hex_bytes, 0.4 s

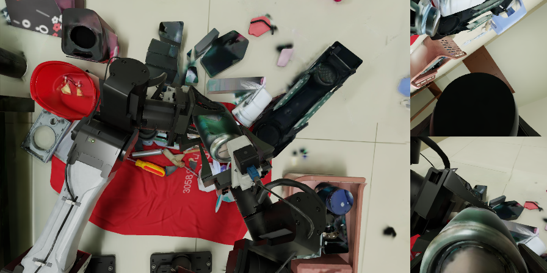R 75 422 -39, -33 48 81, 93 3 36, 91. L 57 449 -4, 97 22 -13, 24 -59 77, 70. Camera 693, 9 99 -7, 100 -9 0

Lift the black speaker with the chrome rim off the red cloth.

8558087CA80080080000B8087FD8028067F98086F8
